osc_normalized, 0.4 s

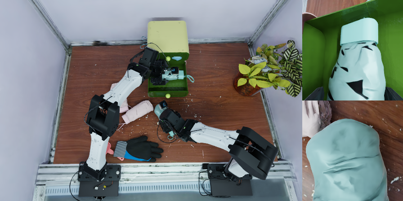R 253 -22 23, 46 25 -85, 47 -88 0, 52. L 471 -22 112, 30 -61 -73, -92 1 -39, 71. Camera 15 45 927, 35 1 -93, -1 -100 -2

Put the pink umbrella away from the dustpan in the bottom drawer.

[-0.001, -0.003, 0.059, 0.004, 0.003, -0.003, 0.60, -0.126, 0.248, 0.288, -0.004, 0.013, 0.028, -0.65]
